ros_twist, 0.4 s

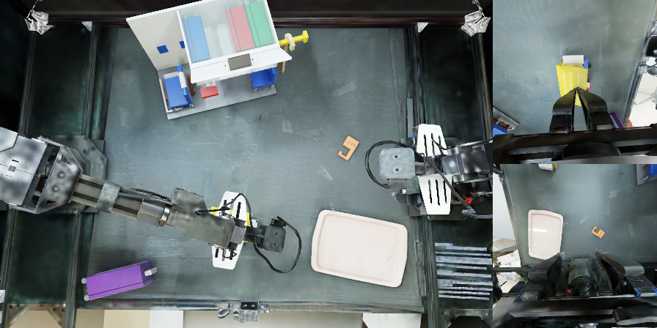R -21 -279 205, 0 30 -95, 100 0 1, 63. L -124 50 71, 0 -1 -100, -99 14 0, 0. Camera -112 0 867, 17 1 -99, 1 -100 -1

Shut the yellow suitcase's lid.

right_twist: {linear: {x: 0.000, y: 0.000, z: 0.000}, angular: {x: 0.00, y: 0.00, z: 0.00}}
right_gripper: {position: 0.063}
left_twist: {linear: {x: -0.007, y: 0.004, z: -0.028}, angular: {x: 0.00, y: 0.00, z: 0.00}}
left_gripper: {position: 0.000}
